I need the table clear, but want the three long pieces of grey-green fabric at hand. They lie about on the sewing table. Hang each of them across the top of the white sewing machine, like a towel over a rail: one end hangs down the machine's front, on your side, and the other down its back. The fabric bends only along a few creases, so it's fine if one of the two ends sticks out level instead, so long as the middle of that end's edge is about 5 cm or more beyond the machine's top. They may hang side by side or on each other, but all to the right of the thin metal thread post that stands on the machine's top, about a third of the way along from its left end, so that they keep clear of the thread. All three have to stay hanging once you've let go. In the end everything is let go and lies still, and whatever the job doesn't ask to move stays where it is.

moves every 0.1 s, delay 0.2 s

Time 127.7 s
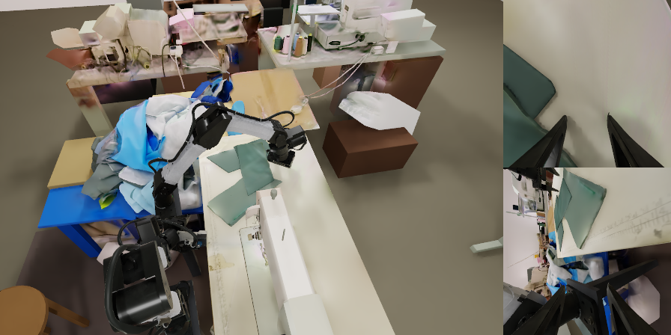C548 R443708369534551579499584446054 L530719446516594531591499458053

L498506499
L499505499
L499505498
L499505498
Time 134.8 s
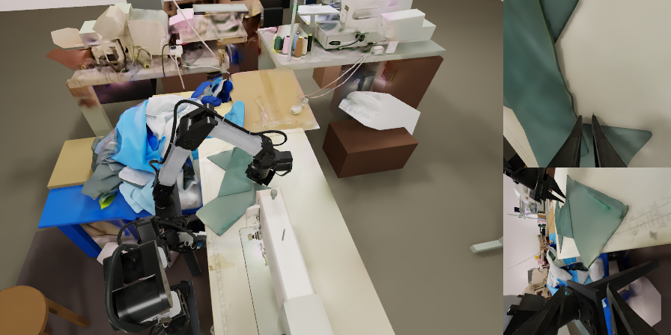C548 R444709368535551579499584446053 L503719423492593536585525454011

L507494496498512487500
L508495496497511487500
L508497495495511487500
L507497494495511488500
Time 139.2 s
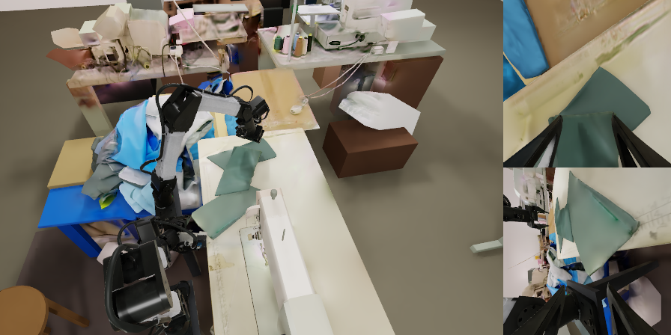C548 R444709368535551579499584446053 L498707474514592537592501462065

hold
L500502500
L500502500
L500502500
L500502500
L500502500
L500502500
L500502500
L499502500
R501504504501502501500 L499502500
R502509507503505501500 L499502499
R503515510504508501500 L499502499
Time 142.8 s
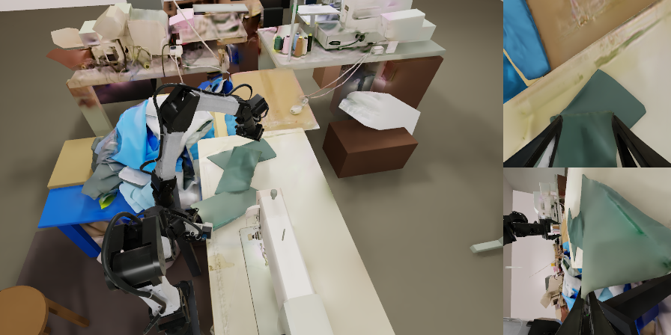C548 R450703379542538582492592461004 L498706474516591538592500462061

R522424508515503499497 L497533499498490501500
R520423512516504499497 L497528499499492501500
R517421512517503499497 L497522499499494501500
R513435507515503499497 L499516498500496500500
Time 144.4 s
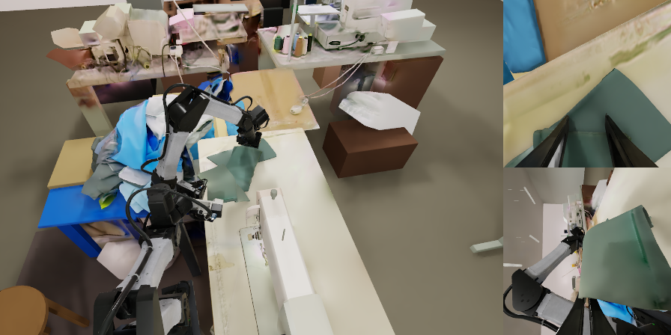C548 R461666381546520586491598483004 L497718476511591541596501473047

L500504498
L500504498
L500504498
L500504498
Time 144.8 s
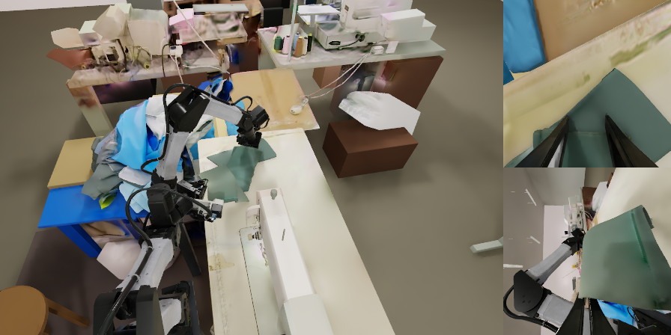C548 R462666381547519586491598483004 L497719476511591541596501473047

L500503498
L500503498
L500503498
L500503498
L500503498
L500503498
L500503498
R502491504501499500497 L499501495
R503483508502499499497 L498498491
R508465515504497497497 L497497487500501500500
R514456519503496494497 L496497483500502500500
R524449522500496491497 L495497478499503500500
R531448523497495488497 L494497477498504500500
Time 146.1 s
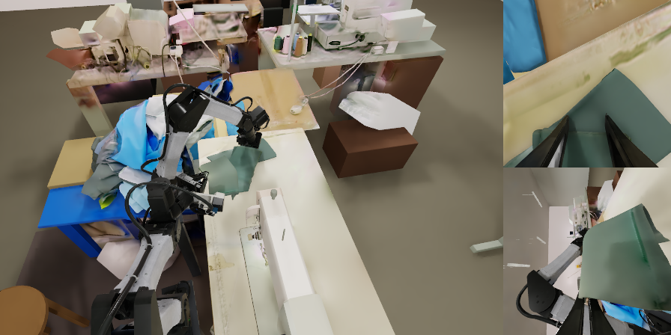C548 R464656384548513587492599489004 L497718475511590542596501473047

R543456519494497487497 L493497477498504500500
R551463514491499486497 L492497478498504500500
R557472504489500487497 L493497478498504501500
R559476497489501488497 L493497478498504501500
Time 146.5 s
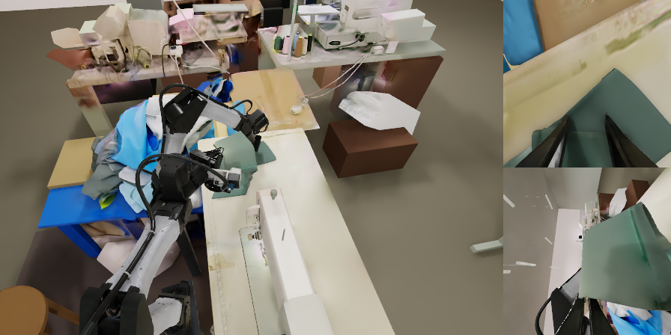C548 R481634388553507584503599490004 L496718470512589543596501471047

R558478486490502490497 L493497479499503500500
R557480479491502491497 L492497479499503500500
R554484470492503493497 L492497479499503500500
R551487464493504494497 L492497479499503500500
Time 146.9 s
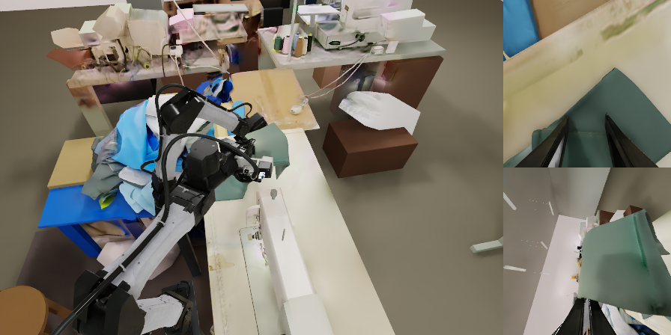C548 R502625383561508579511598482004 L495718465513589543595501468047

R545491456494506497497 L491497479499503500500
R540493450495507498497 L491497479499503500500
R533492442497508499497 L491497479498503500500
R526488437499508498497 L491497480498503500500
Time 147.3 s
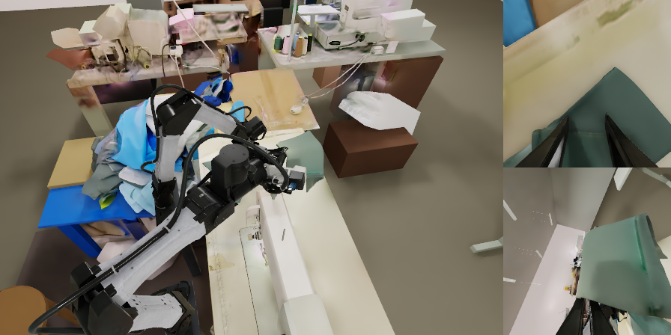C548 R523620365572510568512596473004 L494718460515589543594501466047

R518485433500509498497 L492497480499503500500
R514486432500509498497 L492497480499503500500
R508491431499509500497 L492497480499503500500
R504495431498508501497 L492497480499503500500
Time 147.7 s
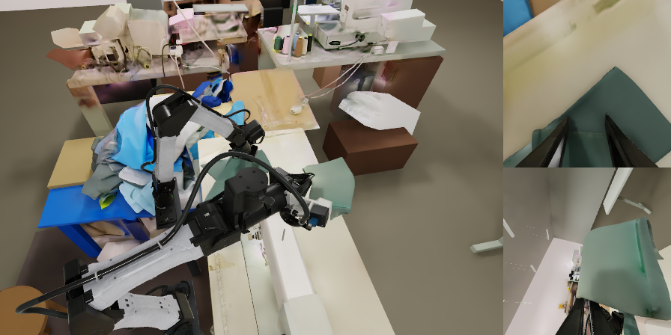C548 R533617343582510557509595471004 L493718456516589543593501463047

R495502434498505503497 L492497480499503500500
R489507438497502505497 L492497480499503500500
R481516445497498508497 L491497481499503500500
R477521450497494510497 L491497481499503500500
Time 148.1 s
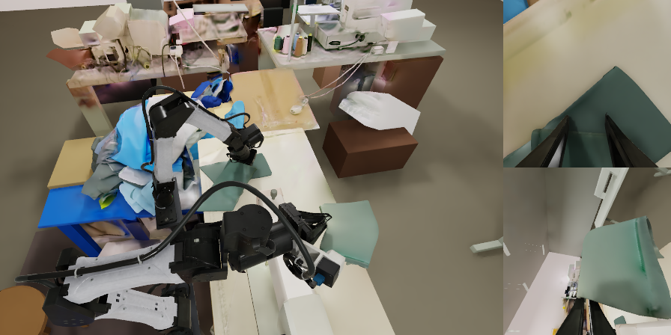C548 R535618312591514539498595469004 L492718450517589543592501461047

R467521464497492510497 L491497481499503500500
R460518477498491508497 L491497481499503500500
R452513493498491505497 L491497481499503500500
R448509500498493503497 L491497481499503500500
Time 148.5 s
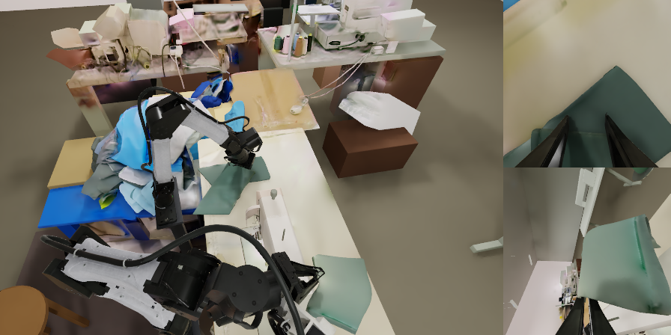C548 R528627294589529534481593469004 L491718446518589543591501459047

R449512503497494503497 L492497481499503500500
R453516500497496504497 L492497481500503500500
R462519500498496503497 L491497482500503500500
R469520501499496501497 L491498482499503500500
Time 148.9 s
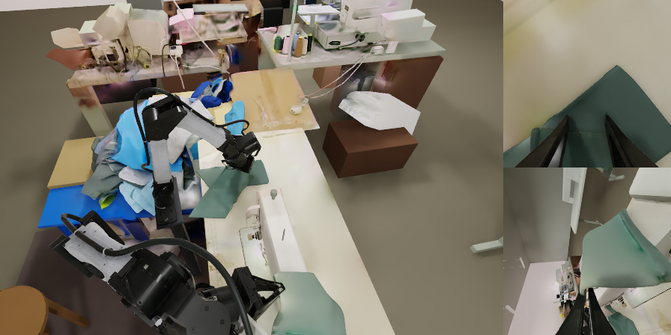C548 R508634290585541533468590471004 L490718440519588543590501456047

R475520504502497498497 L491498482499503500500
R479523505505498497497 L491498482499503500500
R486524505507498497497 L491498482499503500500
R491520504507497497497 L491498482499503500500
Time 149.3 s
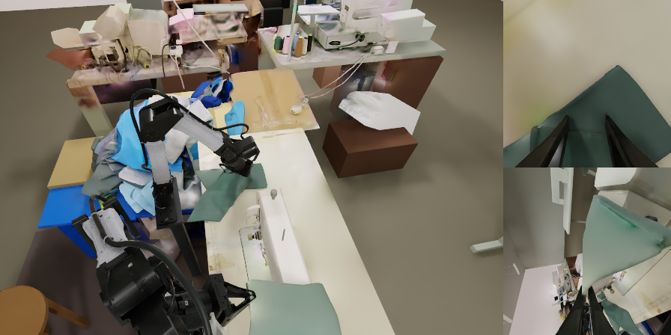C548 R498640289584545531462588473004 L489718436520588543589501455047

R497513503506497496497 L493494489
R500507503504497496497 L494490496
R502503503505497497497 L498481504
R502503503506498498497 L500473509499502499500
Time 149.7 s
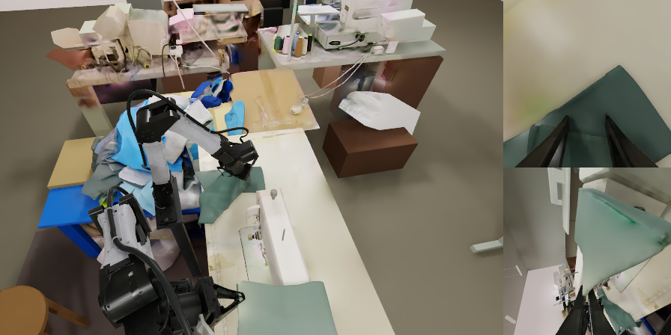C548 R494646290584544531462589475004 L488718433521588543588502453047

R502503503506498498497 L515464517500505497524
R502503502507498498497 L530455527500508495524
R502502502506499499497 L553455541500514493512
R501501501504499499497 L565463549500520495500
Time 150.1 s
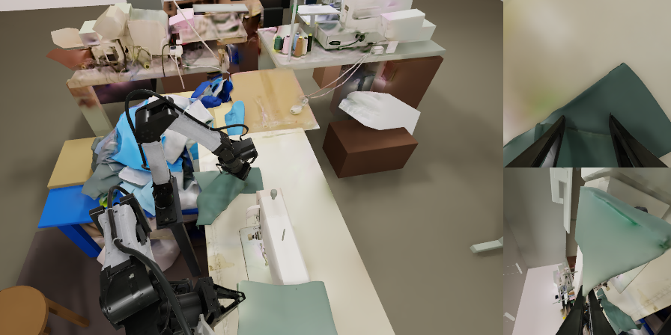C548 R494646290584543532464590475004 L486716433517591538587505450064

L565475555500525497500
L563478557501529496500
L557479561502530494500
L553479563503530493500
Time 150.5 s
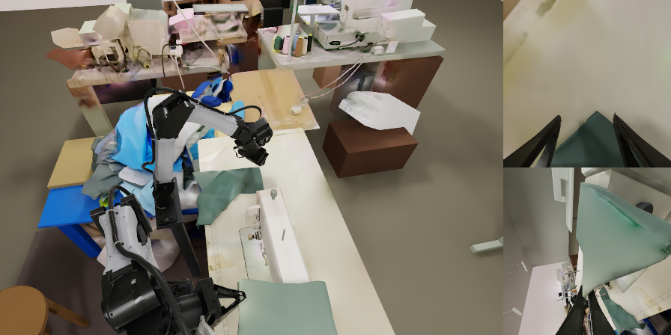C548 R494646291584541535465591477004 L507712451525592530576501435070

L543481558505528493500
L536481553506526492500
L526479540506521493500
L520477533506517493500
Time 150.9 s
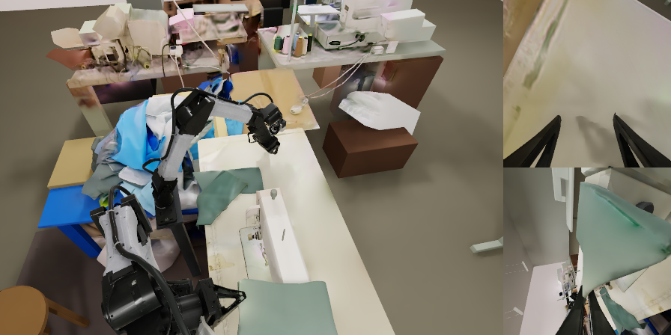C548 R494646291584541535465591478004 L519714467533591524561499420070

L513474522505511494500
L510472516505507494500
L507472513505504494500
L506472513505502494500
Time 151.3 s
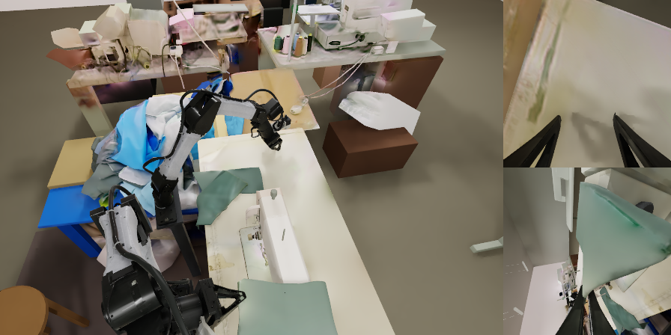C548 R494646291584541535465591478004 L524716474538590519547498412070

L505472513505501495500
L505473513504500495500
L505474512504500495500
L503480507503500496500
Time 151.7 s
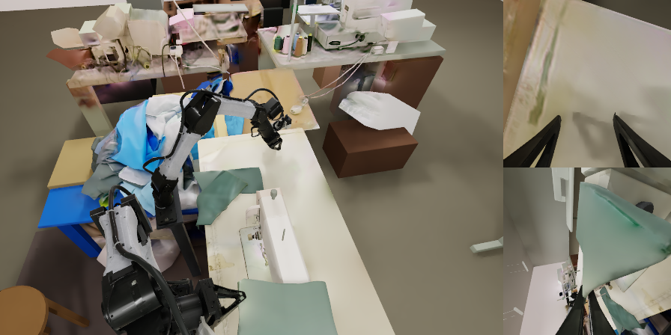C548 R494646291584541535465591478004 L525714476540590520546499411070

L501485503502500498500
L502486501
L502486501
L502488501
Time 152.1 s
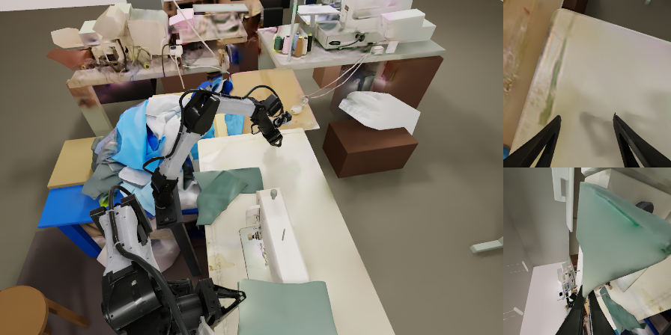C548 R494646291584541535465591478004 L525712477541589520546499411070

L501493501
hold
L499502499
L499503499
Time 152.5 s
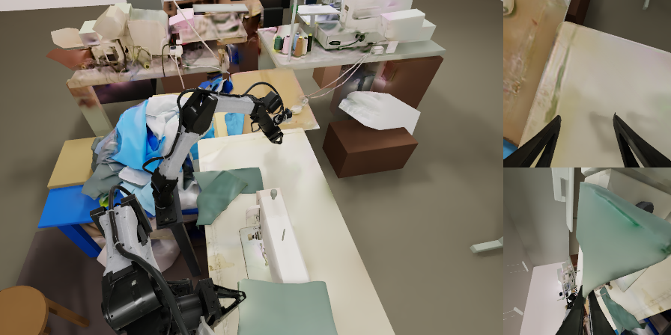C548 R494646291584541535465591478004 L526709478543588522546500411070

L499503499
L499503499
L499503499
L499503499
L499503499
L499503499
L499503499
R500500500500500500540 L499503499
R500500500500500500540 L499503499
R500500500500500500527 L499503499
R500500500500500500505 L499502499
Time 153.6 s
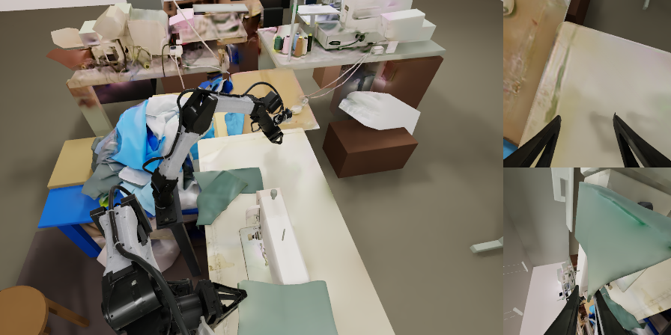C548 R494646291584541535465591478040 L526709478543588522546500411070

L499502499
L499502500
L499502500
L499502499
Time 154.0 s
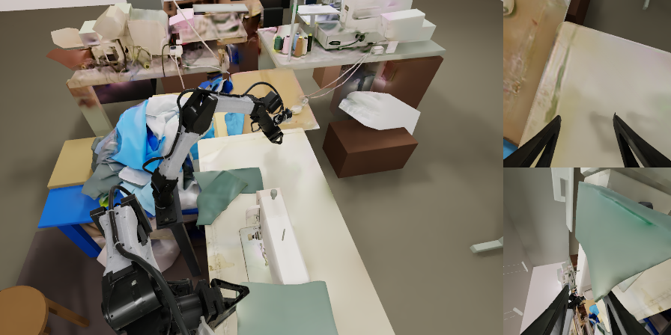C548 R494646291584541535465591478044 L526709478543588522546500411070

R498502499496500505508 L499502499
R495503497492500511508 L499502499
R489505495483499521505 L499502499
R485505492476498527500 L500502499
R481507489472499532500 L500502500
R479511485471501534500
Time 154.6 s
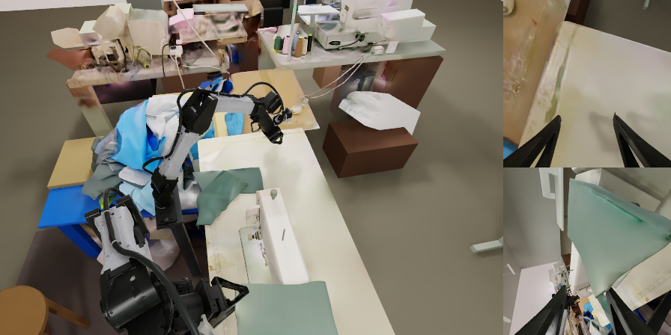C548 R493648291577554533455584469050 L526709478543588522546500411070

R483509495468493524500
R488506506467485513500
R495498521469474497500
R501492530473467486500
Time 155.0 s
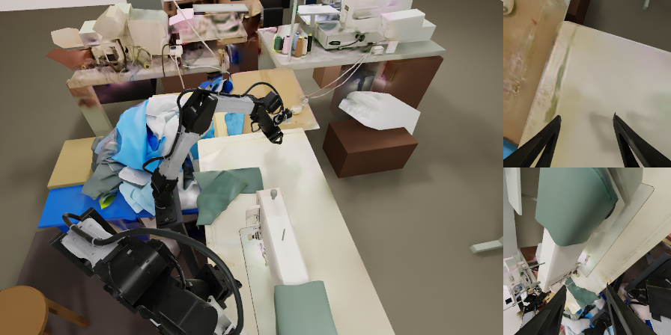C548 R487652295550583524445552434051 L526709478543588522546500411070

R504489544481465479511
R506491553488466478511
R505494560497473481506
R504495563503480484500
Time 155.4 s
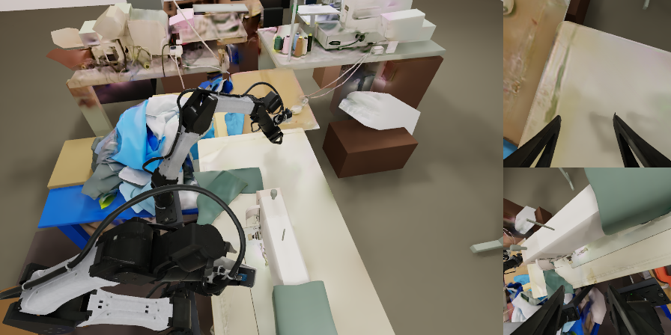C548 R487648313554577534498542409060 L526709478543588522546500411070

R499497566509487488500
R495500567513491493500
R488510565514495499500
R482517564515497503500
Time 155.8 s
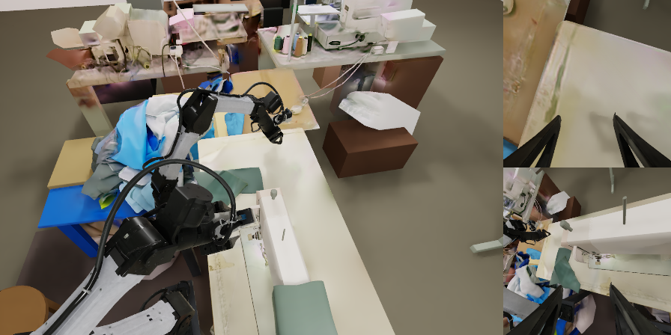C548 R486647335553565554530546416060 L526709478543588522546500411070

R473525560515500508500
R469530556515502511500
R464538548514503515500
R461541542514504516500
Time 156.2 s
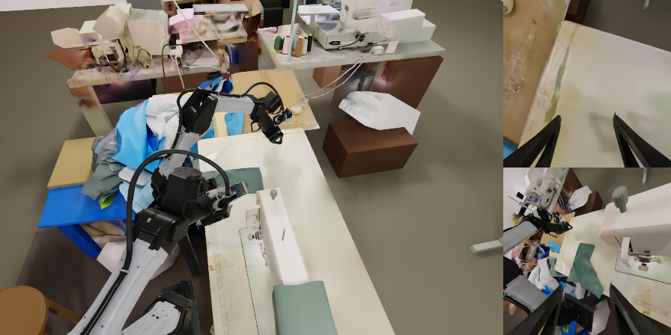C548 R478653360543556570539559429060 L526709478543588522546500411070

R458548532512506519500
R457553526511507520500
R461560512508509522500
R465565502506511522500
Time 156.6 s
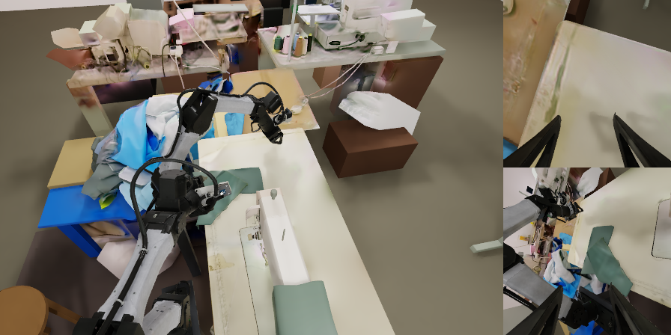C548 R462669376532552579531573440060 L526709478543588522546500411070

R472566491504512521500
R475565484503513521500
R484555479503513519500
R489546477503513516500
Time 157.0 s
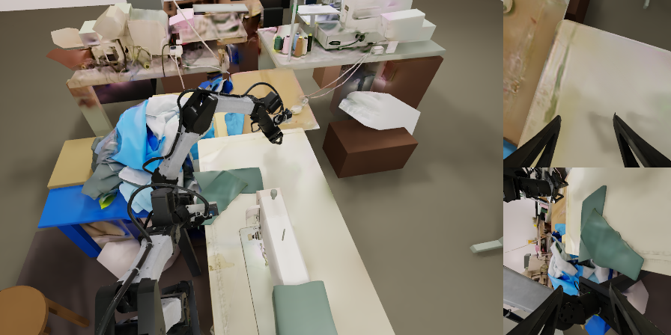C548 R449691377524554581513581442060 L525709477542588522546500411070

R495531481503512513500
R498522485502510510500
R501509492503508506500
R501502497503506503500
